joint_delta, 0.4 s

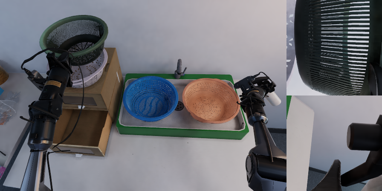R joints -11 111 -94 -53 26 6, 556 -455 234, 73 -52 -44, 4 -62 78, 67. L joints 2 78 -92 -1 14 -88, 443 338 507, 100 9 4, -4 -1 100, 7. Camera -6 -2 889, 60 11 -79, 9 -99 -6

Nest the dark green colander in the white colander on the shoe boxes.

R500500500500500500499 L529476611581435416493
